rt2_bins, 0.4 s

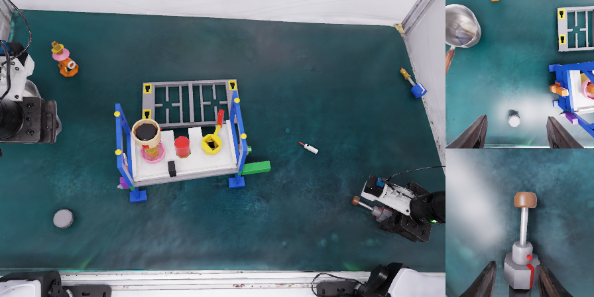R 166 -376 26, 12 23 -97, 87 -50 -2, 47. L 274 310 223, 40 -1 -91, -1 -100 1, 61. Camera -14 21 724, 44 -5 -90, -2 -100 5

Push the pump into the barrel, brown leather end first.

0 128 128 128 128 128 128 126 128 128 128 128 128 128 87
